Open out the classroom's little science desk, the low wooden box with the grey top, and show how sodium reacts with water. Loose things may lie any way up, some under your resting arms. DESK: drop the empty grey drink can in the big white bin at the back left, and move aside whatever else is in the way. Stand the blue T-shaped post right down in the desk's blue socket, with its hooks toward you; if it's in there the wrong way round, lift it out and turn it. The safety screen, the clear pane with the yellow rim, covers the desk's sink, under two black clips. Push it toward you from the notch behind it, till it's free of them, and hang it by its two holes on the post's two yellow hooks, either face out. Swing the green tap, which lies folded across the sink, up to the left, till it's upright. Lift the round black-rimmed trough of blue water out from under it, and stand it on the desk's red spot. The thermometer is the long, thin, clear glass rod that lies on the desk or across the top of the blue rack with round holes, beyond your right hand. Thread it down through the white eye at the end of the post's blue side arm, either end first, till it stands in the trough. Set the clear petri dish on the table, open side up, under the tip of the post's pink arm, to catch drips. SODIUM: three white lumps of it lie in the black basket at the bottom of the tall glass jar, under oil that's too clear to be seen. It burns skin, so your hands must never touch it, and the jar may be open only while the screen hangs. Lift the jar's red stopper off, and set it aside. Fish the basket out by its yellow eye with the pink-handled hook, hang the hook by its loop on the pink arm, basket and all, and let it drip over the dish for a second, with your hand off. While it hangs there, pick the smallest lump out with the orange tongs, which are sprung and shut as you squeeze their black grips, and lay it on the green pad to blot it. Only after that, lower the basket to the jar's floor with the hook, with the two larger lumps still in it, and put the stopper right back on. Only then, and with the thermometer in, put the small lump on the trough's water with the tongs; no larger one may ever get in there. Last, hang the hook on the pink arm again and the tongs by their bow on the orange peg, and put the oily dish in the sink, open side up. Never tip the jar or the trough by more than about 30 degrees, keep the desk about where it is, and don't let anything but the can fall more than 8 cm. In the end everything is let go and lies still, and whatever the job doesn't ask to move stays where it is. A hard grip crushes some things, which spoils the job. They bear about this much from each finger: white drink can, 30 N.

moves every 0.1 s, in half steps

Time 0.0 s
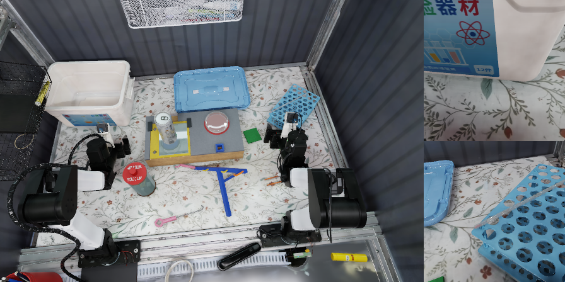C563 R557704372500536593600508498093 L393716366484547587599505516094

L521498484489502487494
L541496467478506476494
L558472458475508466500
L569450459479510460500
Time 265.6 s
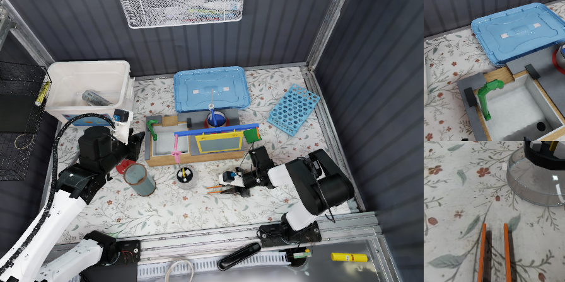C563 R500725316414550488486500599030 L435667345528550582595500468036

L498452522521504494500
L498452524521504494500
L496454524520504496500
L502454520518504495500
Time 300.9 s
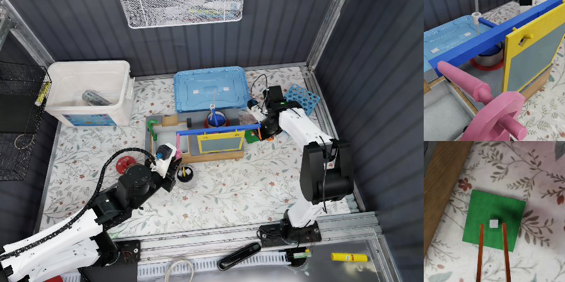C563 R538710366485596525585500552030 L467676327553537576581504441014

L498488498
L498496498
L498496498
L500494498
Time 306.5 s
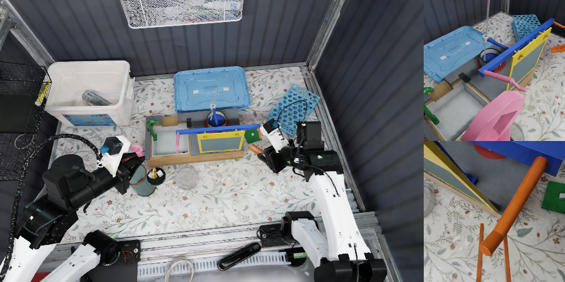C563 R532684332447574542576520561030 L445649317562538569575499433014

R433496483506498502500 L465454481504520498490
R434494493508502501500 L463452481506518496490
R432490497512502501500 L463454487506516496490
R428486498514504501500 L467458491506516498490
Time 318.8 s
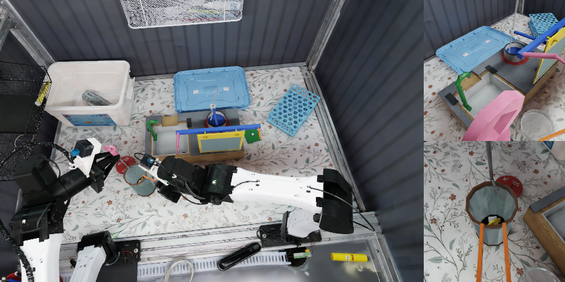C563 R453674309431566532541499591030 L428654319560534573576503435014

L500500498494498498490
hold
hold
hold
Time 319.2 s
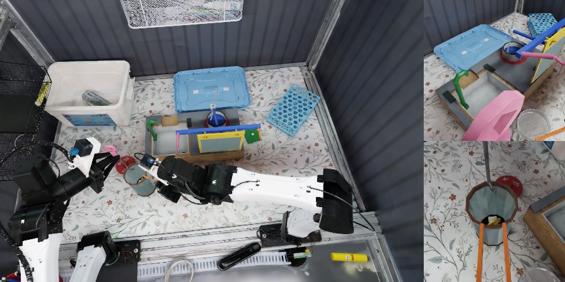C563 R453674309431566532541499591030 L428654319560535572577501436014

hold
hold
R528506506494508502500 L516496501
R555512514490516501500 L532494501502502502490
R581512521488522501500 L540492501
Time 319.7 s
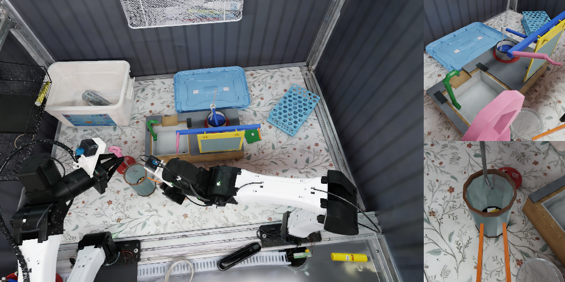C563 R458677308433567532543501590030 L432654318563537569574499433014

R586504527488526503500 L530490506508496503490
R586504529486528503500 L521490512510492501490
R586512527486526501500 L519496516512490501490
R588520527486526499500 L520502520510488501490
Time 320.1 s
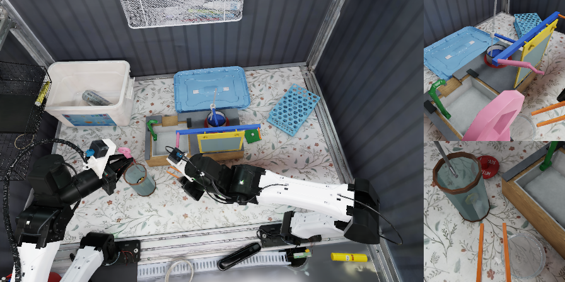C563 R472677312436568536554506584030 L439653317564536568572501431014

R588522525486524497500 L520504522510488499490
R588520523484524497500 L522504524512484499490
R589520521484522499500 L524506528512480497490
R587522517484520497500 L526506526514480497490
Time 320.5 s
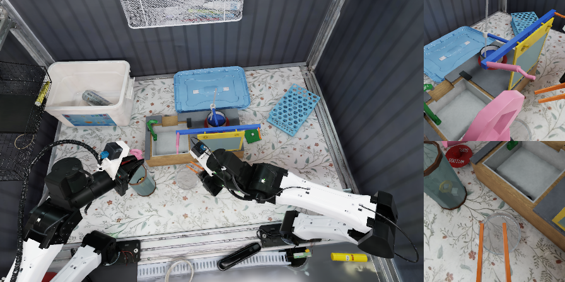C563 R486679316440569540564511576030 L445656317564536568572502431014

R587524515484520497500 L526508530514478495490
R585522515484518497500 L528512530512478495490
R583524515484518497500 L530514530512478495490
R583524515484518499500 L530514528510480495490
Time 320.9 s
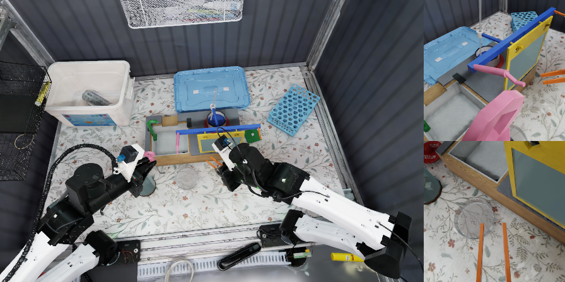C563 R500680320445571544573515567030 L453661318562535570574504432014

R583524513484516499500 L526514526510482495490
R573522510484512499500 L522508524511484493490
R573520512486512499500 L524508522511484493490
R571520512486512499500 L528508520511484493490
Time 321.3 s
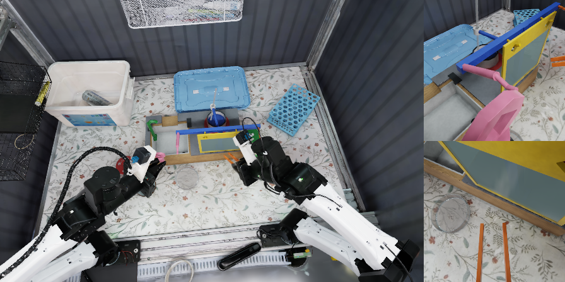C563 R514682324450573547581520556030 L459665319560536572576504435014

R575520514486512497500 L532512521511484493490
R571520512488508499500 L532514525511482493490
R569520518488504497500 L535524519508484497490
R566522523488502495500 L537530513506488498490
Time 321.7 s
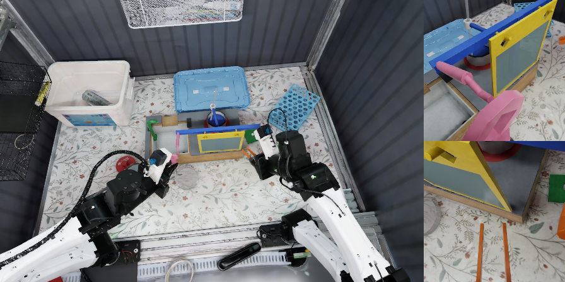C563 R528683329456574551587521544030 L466671320557538573577506436014

R539520513490496497500 L523516510506490496490
R532520523490492495500 L505502510508490495490
R533518533491492493500 L495490512509490493490
R541518543491496491500 L493490509509492493490
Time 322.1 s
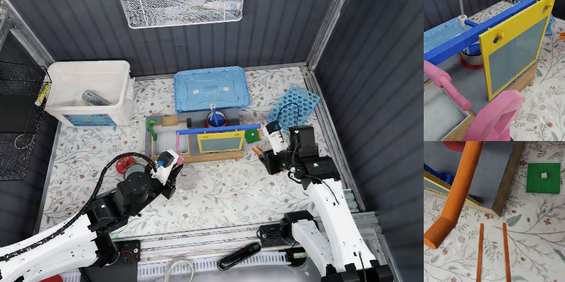C563 R536688333461579547589520540030 L469673321556538574578507437014

R540518555491494489500 L493494507506494495490
R535516561493492487500 L494496505506494495490
R528508556495490490500 L494496504504496496490
R525512564495490488500 L496492504504498496490
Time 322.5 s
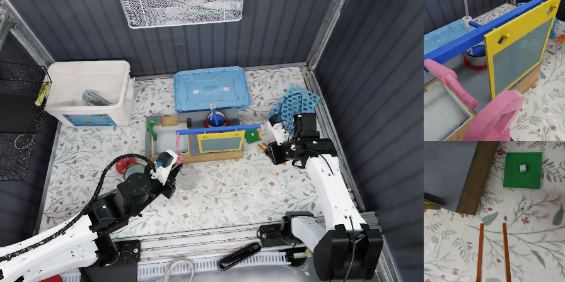C563 R542694341465586538590518540030 L468674321555536575579507439014

R524516572495490484500 L498490502
R521516564495492484500 L500494500
R519524568496494480500
R516528574496496476500 L500504500
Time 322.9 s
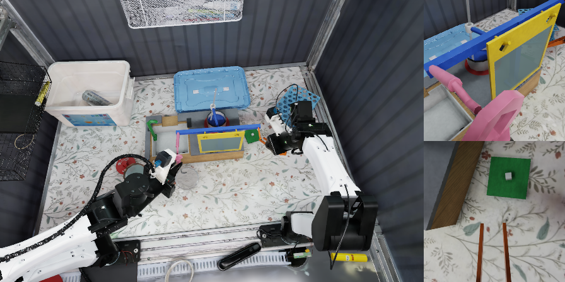C563 R544698350471590533589514543030 L468672322555534576579506440014

R514526569496496478500 L500504500
R501528564496496478500
R495524556498496478500
R490522553498496480500
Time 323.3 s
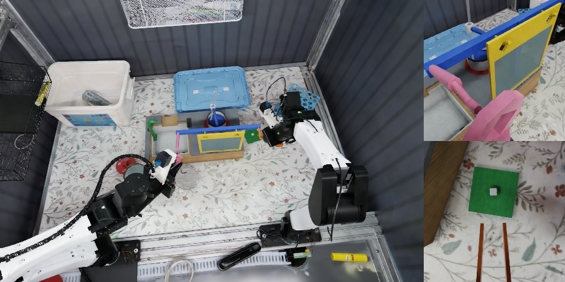C563 R543703358479593529588506546030 L468672322555534576579506440014

R494522548497498482500
R501514534497502486500 L500504498
R498512526497502490500
R494508522496500494500
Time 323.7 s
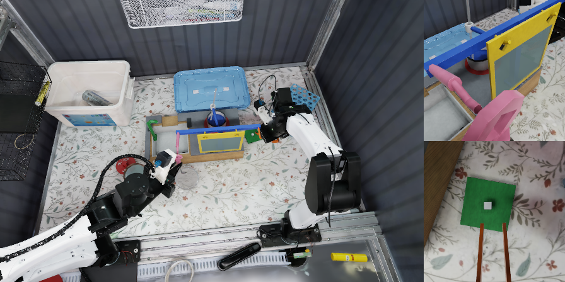C563 R541706363484595528587501548030 L468672322555534576579506440014

R490510519496500494500
R491512517
R491512515496500496500
R491510517
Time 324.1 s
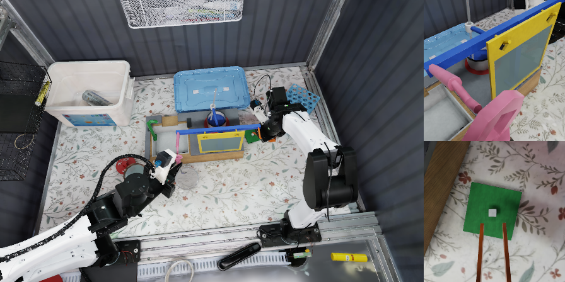C563 R539707364485595527586500550030 L468672322555534576579506440014

R490510519496500496500
R493508517
R497506514
R501504510
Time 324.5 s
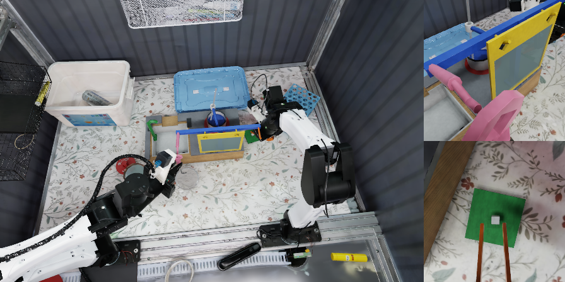C563 R538708365485595526586499551030 L468673322555534576579506440014

R503504508
R503504508
R504504504
R502504500
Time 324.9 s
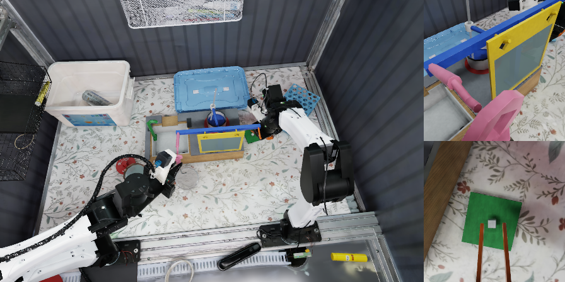C563 R538708367486596526586499550030 L468673322555534576579507440014

hold
hold
hold
hold
hold
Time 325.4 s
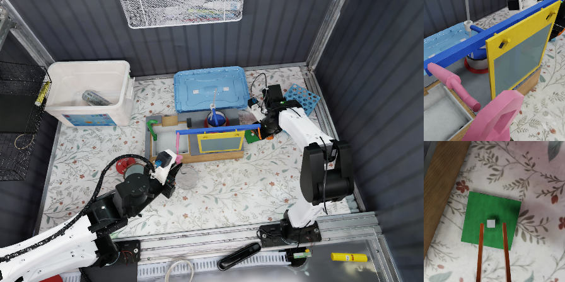C563 R538708366487596526587499550030 L468673321555535576579507439014

hold
hold
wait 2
L494492500
L486486499
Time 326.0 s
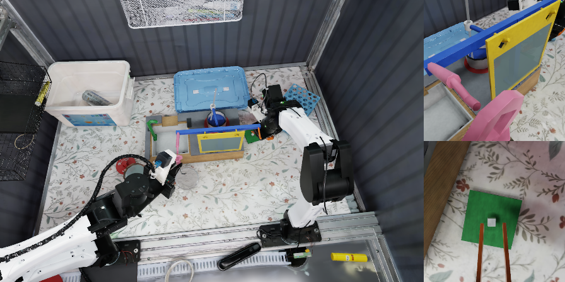C563 R538708366487596525587499550030 L468673321555535576579507439014

L488486499
L494488502
L498492504
L500492504
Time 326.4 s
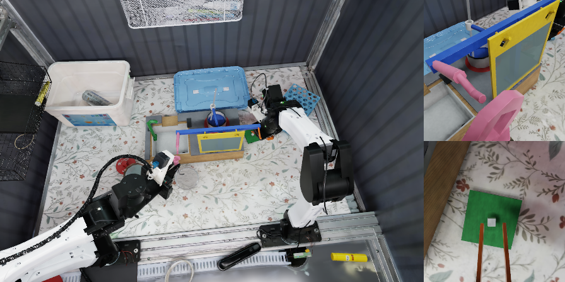C563 R538708366487596525587499550030 L467672320556535575579507439014

L500490506
L500490506
L502490506
L502488504
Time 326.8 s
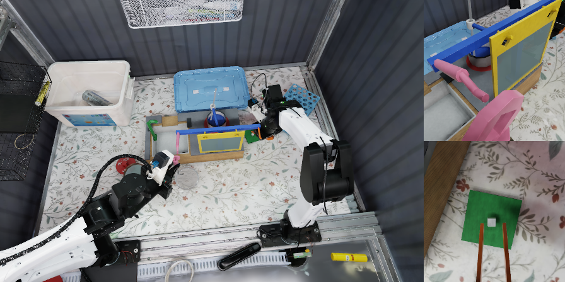C563 R538708366487596525587499550030 L466672321555535576579507439014

L504488502
L502490502
hold
hold
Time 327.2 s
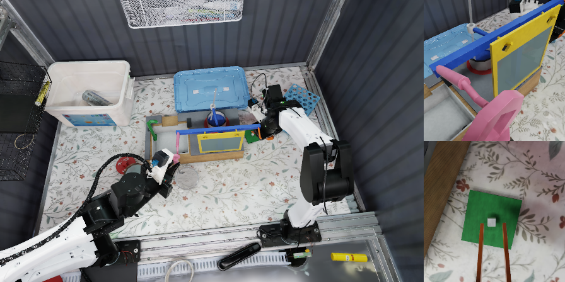C563 R538708366487596525587499550030 L467671321555534576579507439014

hold
L504500506
L505500510502502498490
L505500516
L503494516
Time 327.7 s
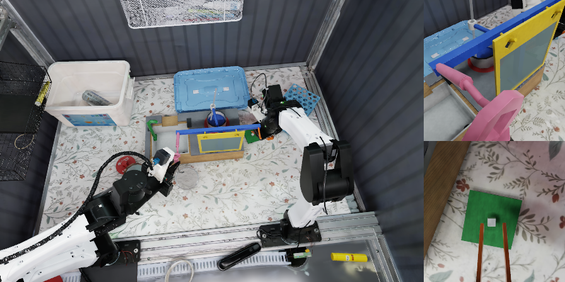C563 R538708366487596525587499550030 L466672323555536576579507439014

L505492516
L505492516504502496490
L505494516
L503494516502500496490
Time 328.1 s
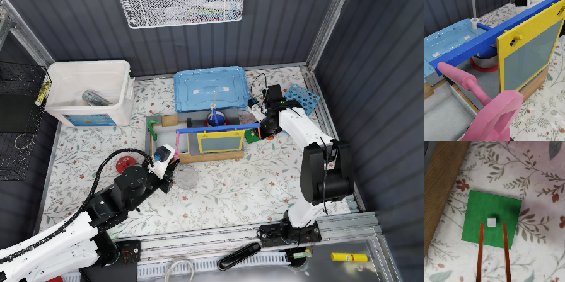C563 R538708366487596525587499550030 L466674325554537575579508439014

L501490514504500494490
L503488508504500494490
L504484504504502494490
L506486502504502494490
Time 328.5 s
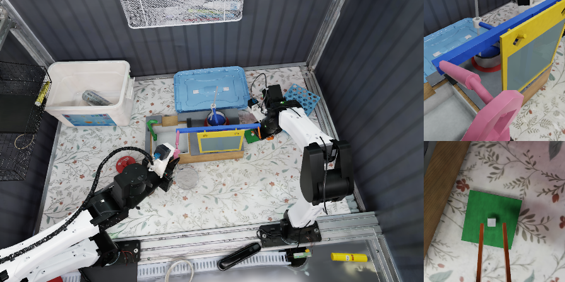C563 R538708366487596525587499550030 L466674326554537575579507440014

L506486502504500494490
L504486502504500494490
L504488502504500496490
L504492502
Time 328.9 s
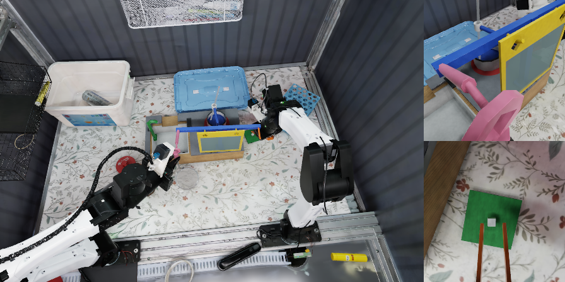C563 R538708366487596525587499550030 L466673327555535576579507439014

L502494502
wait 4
L500502496
L501504492500498498490
L503508490
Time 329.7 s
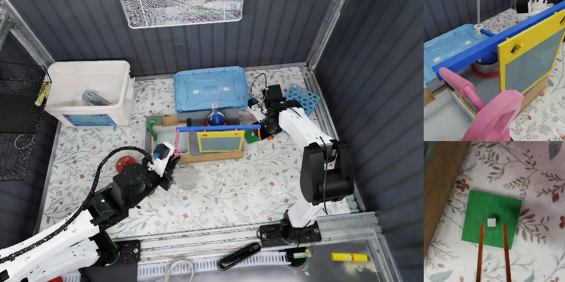C563 R538708366487596525587499550030 L467672327555534576579507439014

L501514490500500500490
L499518492
L495522494
L495522494
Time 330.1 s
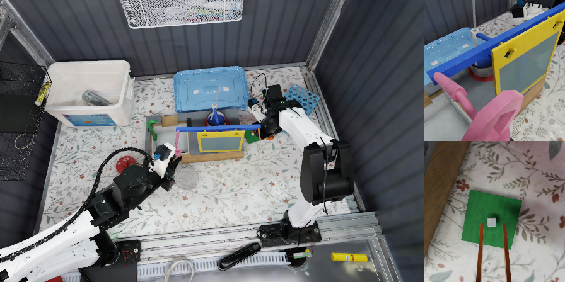C563 R538708366487596525587499550030 L468671326557533576579507438014

L492522495
L492522495496496502490
L490524495496496502490
L492524495496496502490
L492520495
